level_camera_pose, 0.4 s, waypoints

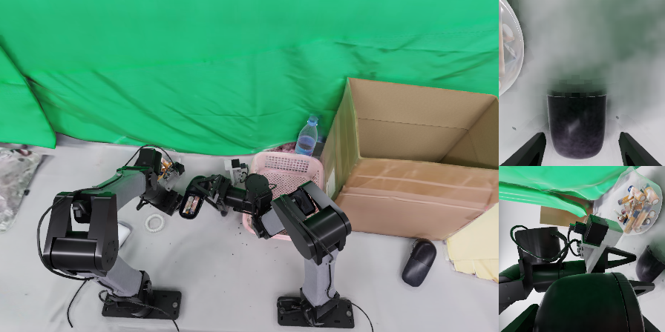R -123 740 406, -95 5 30, 9 99 11, 77. L -238 855 418, 14 97 21, 87 -2 -49, 70. Camera 877, 2 84 55, 100 -2 0
R469685352405505530509599511077 L441714354514597521587498451070

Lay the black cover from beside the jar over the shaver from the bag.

R469685351405504530508599511036 L440716356512597523588500453070
